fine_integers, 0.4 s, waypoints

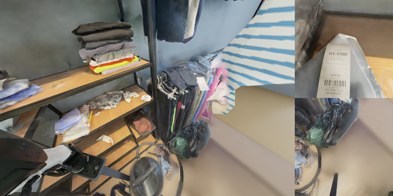R 271 -445 599, 47 0 -88, 1 -100 1, 94. L 121 595 693, 54 68 -50, 79 -61 3, 59. Camera -4 25 768, 71 23 -67, 21 -97 -11
27149,-44467,59866,30424,112,7674,9393,12120,59478,69324,-21535,-10731,-12648,5907

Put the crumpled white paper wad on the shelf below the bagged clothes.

27149,-44466,59890,30420,102,7688,9400,17348,48787,68391,-24566,-6350,-14670,6016
